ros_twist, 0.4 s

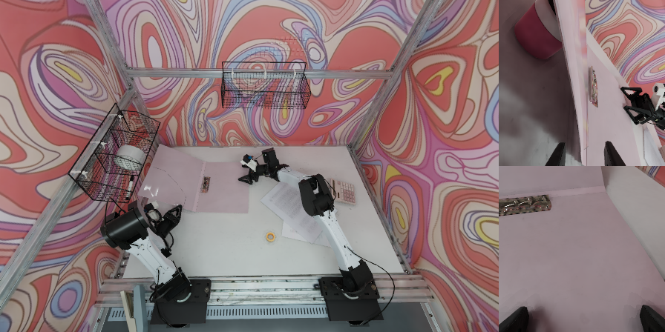R 536 92 18, 19 89 -42, 98 -21 0, 88. L 310 374 51, 93 -29 -24, 2 -60 80, 31. Camera -115 72 873, 63 -2 -78, -2 -100 1

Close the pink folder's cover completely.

right_twist: {linear: {x: 0.001, y: -0.001, z: 0.000}, angular: {x: 0.00, y: 0.00, z: 0.00}}
right_gripper: {position: 0.088}
left_twist: {linear: {x: 0.001, y: 0.001, z: -0.002}, angular: {x: 0.00, y: 0.00, z: 0.01}}
left_gripper: {position: 0.020}
